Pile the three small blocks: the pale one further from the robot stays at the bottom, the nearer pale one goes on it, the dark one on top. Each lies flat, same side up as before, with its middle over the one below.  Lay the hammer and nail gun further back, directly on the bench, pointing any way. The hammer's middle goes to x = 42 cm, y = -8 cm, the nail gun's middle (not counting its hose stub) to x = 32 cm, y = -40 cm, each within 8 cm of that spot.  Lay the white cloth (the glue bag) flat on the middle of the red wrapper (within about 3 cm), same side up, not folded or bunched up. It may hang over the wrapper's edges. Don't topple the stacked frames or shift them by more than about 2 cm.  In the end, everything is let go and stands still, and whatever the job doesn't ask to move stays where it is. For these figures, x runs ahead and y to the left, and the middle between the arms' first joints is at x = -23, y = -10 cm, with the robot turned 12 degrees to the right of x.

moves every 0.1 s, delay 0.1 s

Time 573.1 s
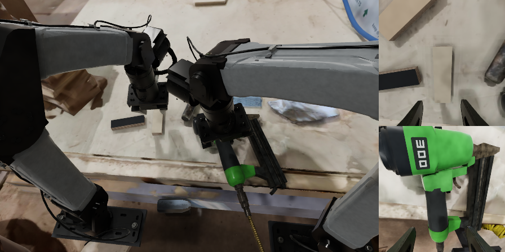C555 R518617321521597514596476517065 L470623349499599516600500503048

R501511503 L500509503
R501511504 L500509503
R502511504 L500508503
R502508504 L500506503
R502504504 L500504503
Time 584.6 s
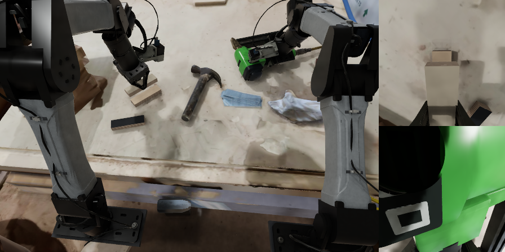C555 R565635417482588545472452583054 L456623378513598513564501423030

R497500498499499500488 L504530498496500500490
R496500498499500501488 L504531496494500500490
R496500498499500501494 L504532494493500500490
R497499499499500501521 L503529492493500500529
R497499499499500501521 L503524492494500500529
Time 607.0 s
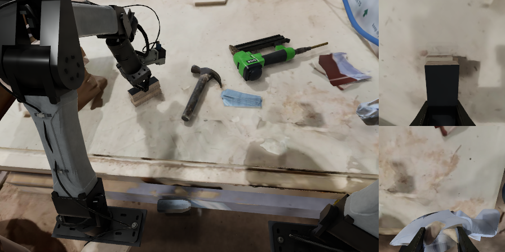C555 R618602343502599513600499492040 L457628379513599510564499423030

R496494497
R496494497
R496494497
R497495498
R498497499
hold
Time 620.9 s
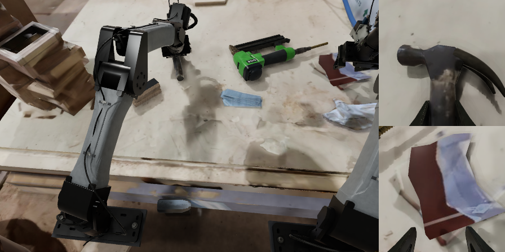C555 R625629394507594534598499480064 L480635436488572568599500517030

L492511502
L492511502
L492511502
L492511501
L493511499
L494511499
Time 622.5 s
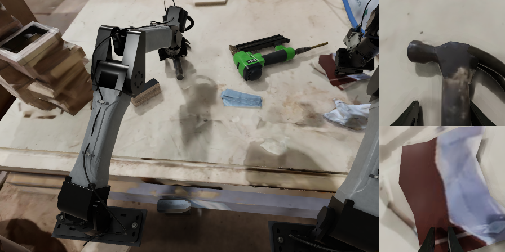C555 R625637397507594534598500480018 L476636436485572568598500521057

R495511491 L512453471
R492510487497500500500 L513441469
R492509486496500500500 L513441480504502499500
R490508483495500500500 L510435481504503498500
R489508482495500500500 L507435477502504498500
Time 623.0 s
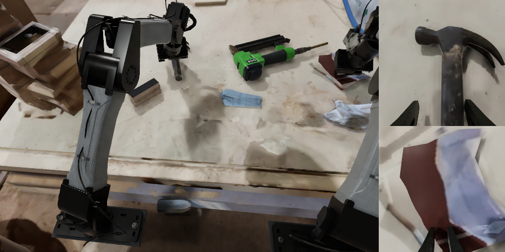C555 R625638397508593537598499480018 L477630426484575564598503520058

R487508480495500501500 L506434472501506498500
R489509482495500501500 L509441480503506497500
R488508480496501501500 L509441479501508496500
R486508478496501500500 L507443474498509496500
R487508479495501501500 L508450479500509497500
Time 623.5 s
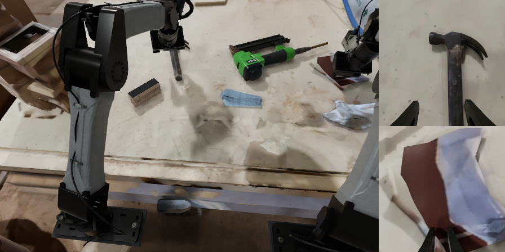C555 R622638394508592537598499480018 L476617416486580559598505517058

R489495477495500501500 L511454489504508496500
R491480476495500500500 L510463493504506497500
R493478478496501500500 L509471493503505498500
R496468478498499498540 L508472494503504498500
R497458476499497497540 L508471495504504498500
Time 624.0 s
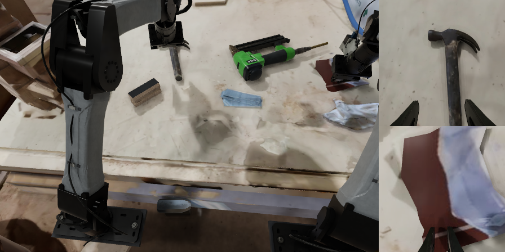C555 R619637388505595531598501480028 L477612415489580559599503515058

R498449473499496497534 L508471495504504498500
R500452468498492496516 L508471495504504498500
R501461462495489497508 L508471495504504498500
R503472460494488497500 L508471495504504498500
R503486462493487498500 L507472495504504498500
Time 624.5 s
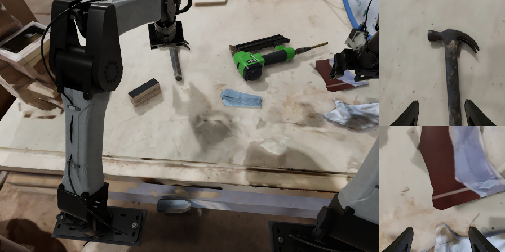C555 R615625377502597523599501487072 L477611415490580560599502514058

R501494464493487498500 L505477496503503499500
R500498467494487498500 L503489497
R501495475497490498500 L503499498
R503495484499494498500 L503500498
R503496491501496497500 L503500498
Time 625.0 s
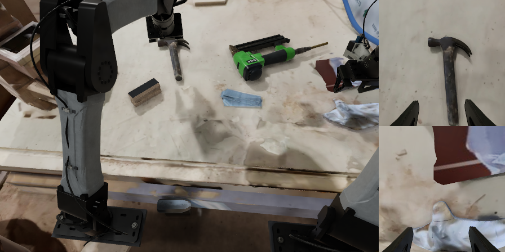C555 R614627366498599513600502500072 L477605414492578562599501512058

R503499493501498497500 L503500499
R503500495502499497500 L503500498
R504500495502499497500 L503500499
R503501495 L503500499
R503501495 L503500499
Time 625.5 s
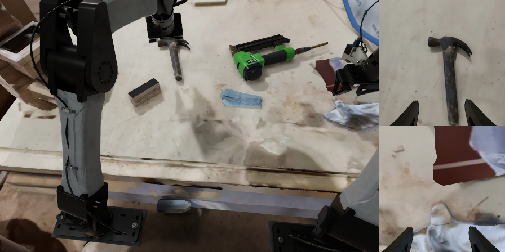C555 R615630366498599513600502502072 L477605414492578562599501512058

R503502495 L503500499
R502501494 L503500499
R502500493 L503500499
R502499494 L503499499
R502499494 L502500499
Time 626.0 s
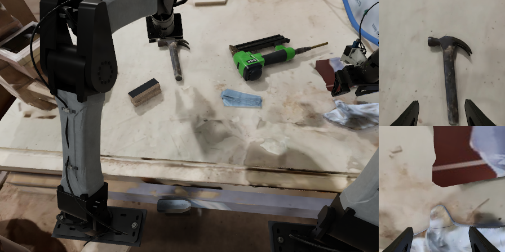C555 R615631366498599514600501502072 L477605414492578562599501512058

R503497495 L503499499
R503496496 L503500499
R503496496 L502499499
R503496496 L502500499
R503495496 L503499499
R503495496 L502500499
R503495496 L502500499
R503495496 L502499499
R503495496 L502500499
R503495496 L502500499
R503494497 L503500499
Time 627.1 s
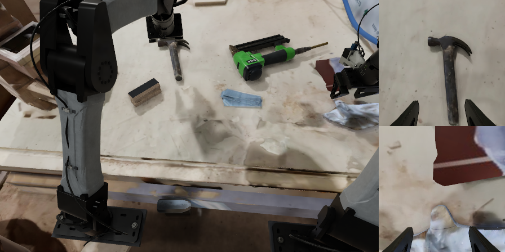C555 R614632365498599513600502503072 L477605414492578562599501512058

R504492499 L502500499
R504492500 L502499499
R503495500 L502500499
R501498500 L502500499
L502500499
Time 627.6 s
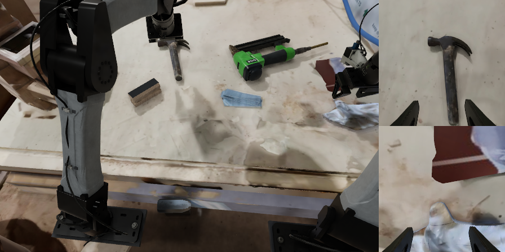C555 R615631365499599514600500503072 L477605414492578562599501512058

L502500499
L503499499
L502500499
L502500499
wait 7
R502509500499501501500
R503516501499502501500
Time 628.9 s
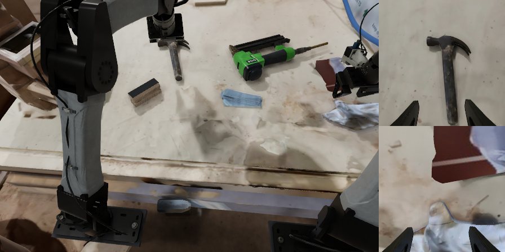C555 R615631365500599515600500503072 L478605414492578562599501511058

R502520500
R500525498497502502500
R499527496496502502500
R499528496496503503500
R499529495495503503500
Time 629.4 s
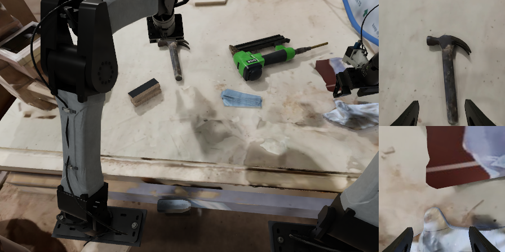C555 R617632367502598518600498502072 L478605414492578562599501511058

R498528495495503503500
R498529495495502503500
R498530494495502504500
R498530495494502504500
R497528494494502504460
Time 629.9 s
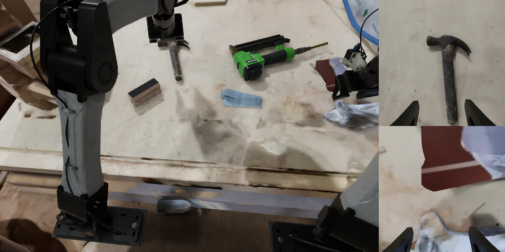C555 R618635367502598518600498501072 L478605414492578562599501511058

R497525495495502503460
R497522496495502503460
R496522495495502503460
R496521495495502503460
R496521495495501503460
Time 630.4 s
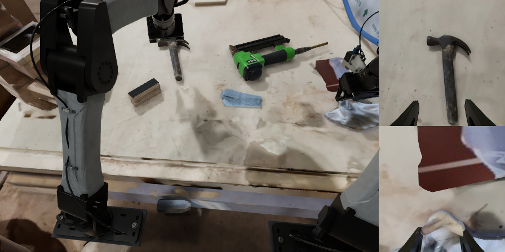C555 R618636366502598518600498500048 L478605414492578562599501511058

R496521495495501503490
R496521496495501503490
R496521495495501503490
R496521496495501503490
R496521495495501503490
R496521496495501503490
R496521495495501503490
R496521495495501503490
R496521495495501503490
R496521495495501503490
R496521496495501503490
R496520496496501503490
R496518496496501503490
R496518496496501503490
R496518496496501503490
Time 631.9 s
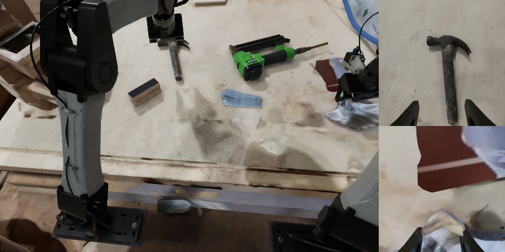C555 R618637366502598518600498500048 L478605414492578562599501511058

R497504499499501503490
R497489502503500502490
R497475507511500503490
R497462511518500504490
R497450515524500507490
R496442518526499509490
R494446516525499512461
R491454515524499515461
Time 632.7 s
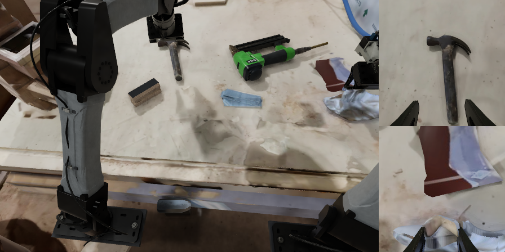C555 R619625370499592538600502498040 L478605414492578562599501511058

R491451527520498513461
R491445539516497511490
R494454551513495507490
R496475556510495504490
R491499550504494505490
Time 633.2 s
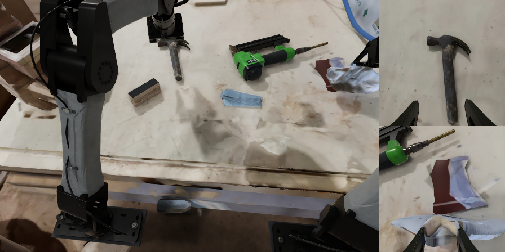C555 R621610381490583556599513499040 L478605414492578562599501511058

R489510546501495500490
R492509546503496495490
R494507544504497491490
R496511542503498490490
R498514538502499491490
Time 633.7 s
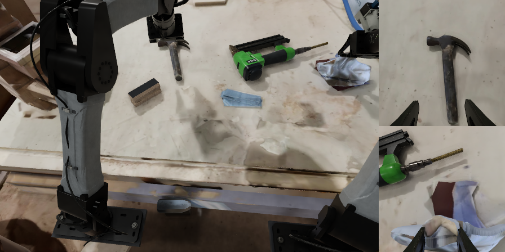C555 R619617400490583556600508505040 L478605414492578562599501511058

R499514533502500492490
R499511528502500493490
R499508522503500495490
R499506519503500497490
R498505515503500498490
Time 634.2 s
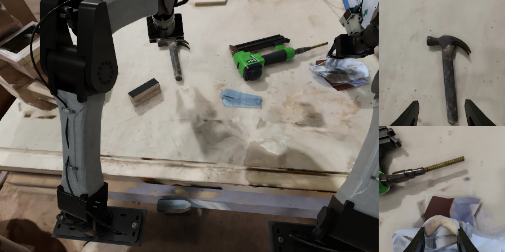C555 R619625407496583555600501505040 L478605414492578562599501511058

R497504514
R495503512
R495504511
R495505511
R495506511
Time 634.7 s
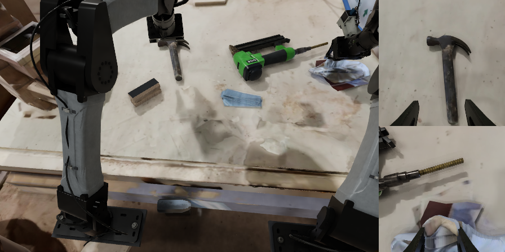C555 R620628410498583556600500505040 L478605414492578562599501511058

R495504511
R495499511
R496496510
R496494510
R496494510
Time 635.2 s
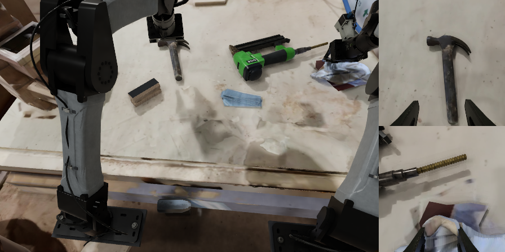C555 R620631410497583555600500505040 L478605414492578562599501511058

R496495510
R496495510
R496495509
R495495509
R496495509
R496495509
R496495509
R495495509
R496495509
R496495508
R496496507
R496496507
R496496506
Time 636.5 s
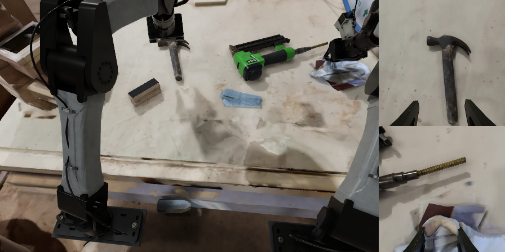C555 R619630411498583556600500505040 L478605414492578562599501511058

R496496506
R496497506
R496496506
R496496506
R496496506
R496497506
R496497506
R497497506
R497497505
R498497504
R498497504
R497498504
R497501506
R497505507
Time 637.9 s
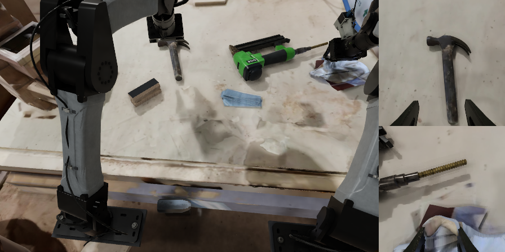C555 R619630411498582556600500505040 L478605414492578562599501511058

R497504507501499500523
R497502505500500500523
R497500504500500500520
R497502502
R497503501
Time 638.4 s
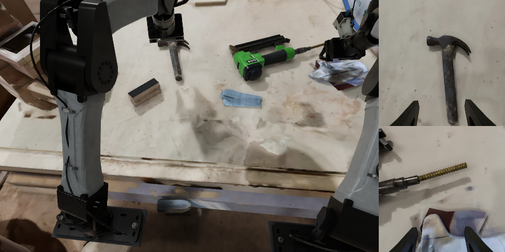C555 R619630413498582557600499505061 L478605414492578562599501511058

R498502501
R498488500
R498473500
R499456494
R500445488
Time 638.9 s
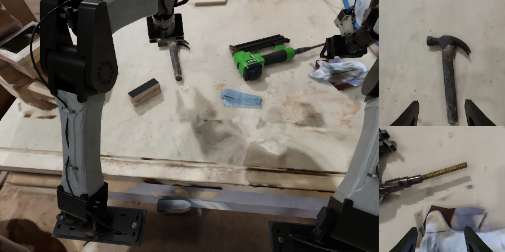C555 R619626412497583555600500505061 L478605414492578562599501511058

R500441473498500499500
R502426467498500498500
R506430479502500496500
R510435475500501494500
R508446462493501495500
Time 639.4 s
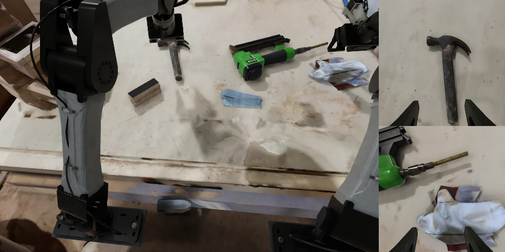C555 R616613401495589545600504504061 L478605414492578562599501511058

R506456465493501495500
R510459479499500494500
R508465486501500494500
R506470488501500495500
R505474489501500496500
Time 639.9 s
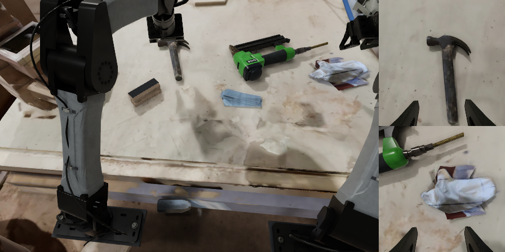C555 R617607391496594535600503502061 L478605414492578562599501511058

R505473489501500497500
R505474489501500497500
R505478491501500497500
R505487492
R504489495
